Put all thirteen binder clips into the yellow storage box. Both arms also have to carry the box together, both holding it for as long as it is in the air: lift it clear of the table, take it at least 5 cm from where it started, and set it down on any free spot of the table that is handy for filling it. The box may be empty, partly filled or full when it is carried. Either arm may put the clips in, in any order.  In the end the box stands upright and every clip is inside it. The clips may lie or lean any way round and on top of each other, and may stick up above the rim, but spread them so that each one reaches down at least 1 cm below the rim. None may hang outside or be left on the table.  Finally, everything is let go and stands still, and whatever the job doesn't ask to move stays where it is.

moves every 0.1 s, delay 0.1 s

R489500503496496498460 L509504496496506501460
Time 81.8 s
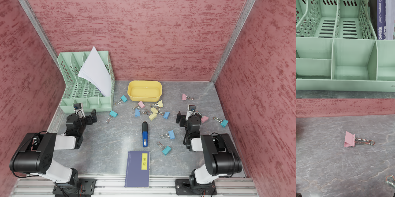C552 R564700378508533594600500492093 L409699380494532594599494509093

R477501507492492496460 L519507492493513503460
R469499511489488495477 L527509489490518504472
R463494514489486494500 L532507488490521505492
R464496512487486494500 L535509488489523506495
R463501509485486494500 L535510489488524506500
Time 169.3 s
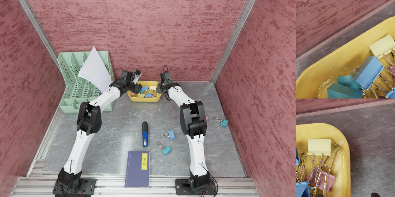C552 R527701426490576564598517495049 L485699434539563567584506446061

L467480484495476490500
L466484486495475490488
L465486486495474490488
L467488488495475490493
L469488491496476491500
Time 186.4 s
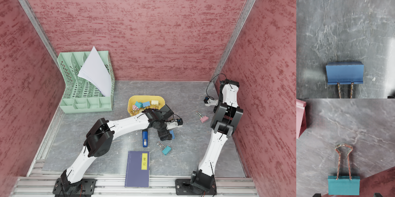C552 R620710379519597483564501577054 L535710348547588507515499401077

R500497498
R501495500
R501493501
R501493501
R500493501
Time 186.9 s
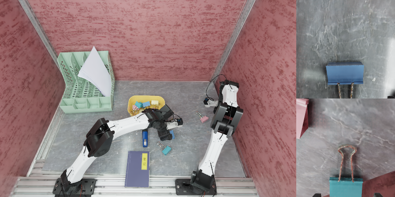C552 R620711378519596481564502577054 L535710348548588507515499401077

R500494501
R500496501
hold
hold
hold
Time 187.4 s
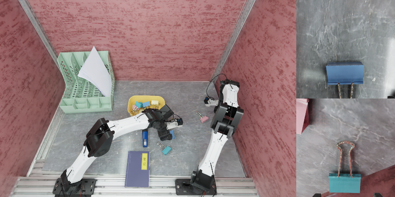C552 R620709378520597483564501577054 L535710348548588507515499401077

R499509498500498500500
R497518496500496500500
R500526494499496500500 L505509502
R504527498501497500500 L511519503500498500500
R507523503503498499500 L514525503
R507519503 L514528502
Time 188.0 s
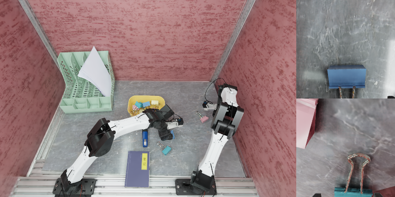C552 R619717375519596481561503579054 L536712349548587507516499401077

R505514503 L512522500
R503511503 L511514502
R502508502 L510508502
R501506501 L508507502
R501504501 L506507501
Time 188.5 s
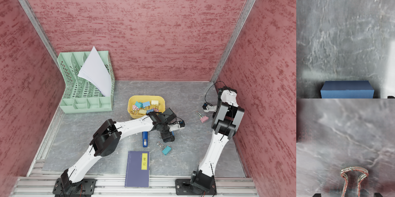C552 R621721375520597484561501579054 L539719349547588507517499402077

R500504500 L504507500
R500504499 L503506499
R500504499 L502505499
R500504499499500501480 L502505499500500500489
R499503499499500501480 L502505499500500500489
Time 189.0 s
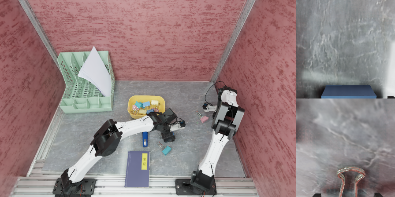C552 R621721376521597484561500580054 L540719350548588508517499402077

R499503499499500501460 L501504499500500500461
R498503499499500501466 L500502500500500500466
R498503499499500501483 L500500500500500500482
R499503499499500501486 L499501500500500501486
R499503499499500501486 L499501500500500501486
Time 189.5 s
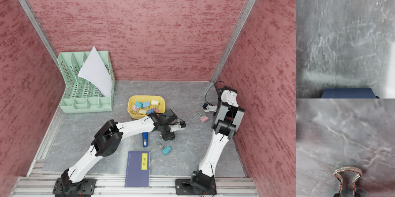C552 R621721376521597484561500580015 L541720350548587508517499402048

R499503499499500500486 L499500500500500500486
R499503499
R499503499
R497493501 L496490499
R494483503 L493480498
R493472505 L487461507
R493465506 L481442515
R490462505 L470429526499493501490
R489473503 L474436525500493499490
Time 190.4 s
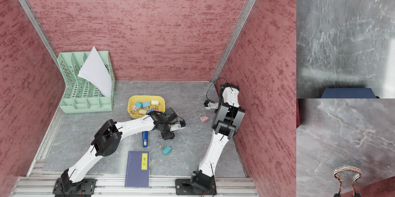C552 R622713377521597485561499579015 L539716351545589507518498402048

R487473502 L463440529499486501490
R489485499497501501490 L471458516498489501490
R491491499 L480469507499493501490
R493498499 L487475501500496500490
R494501500 L492475500
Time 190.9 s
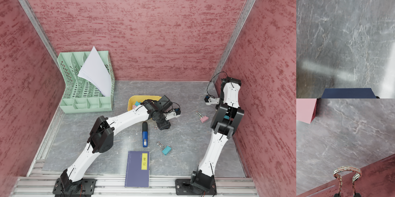C552 R620704378520597484561500580015 L531705359543590511529498404048

R495501502 L494474501
R496500503 L495474501502499497490
R497499503 L496475502502499497490
R499499503 L497482502
L498494502
